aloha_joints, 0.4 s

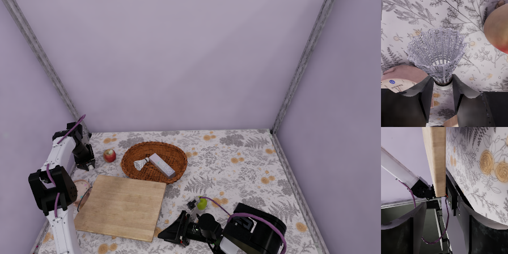R joints 52 105 16 76 -21 85, 148 42 85, 27 94 -21, -4 -21 -98, 51. L joints 16 140 129 -67 -3 -9, 474 443 69, 21 10 -97, 43 -90 -1, 27. Camera -75 -62 885, 71 0 -71, -2 -100 -1
[0.278, 2.439, 2.256, -1.163, -0.049, -0.157, 0.32, 0.911, 1.836, 0.278, 1.330, -0.369, 1.477, 0.61]

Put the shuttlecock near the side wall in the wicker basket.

[0.172, 2.274, 2.239, -1.242, -0.068, -0.276, 0.00, 0.911, 1.836, 0.278, 1.330, -0.369, 1.477, 0.60]
